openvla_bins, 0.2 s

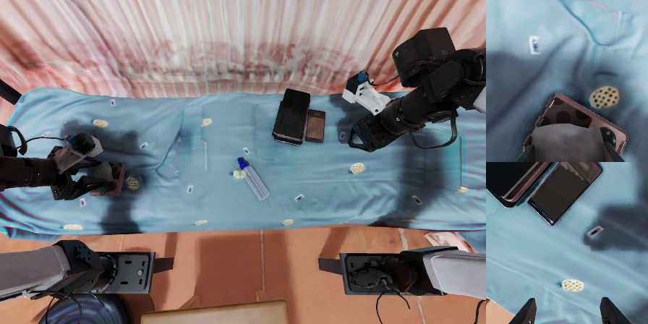R 275 -58 510, -11 22 97, 85 -49 21, 58. L -356 28 546, 46 6 89, 53 78 -32, 58. Camera 559, 0 -38 -93

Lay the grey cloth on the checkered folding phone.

128 128 128 128 128 128 159 128 128 128 128 127 128 147
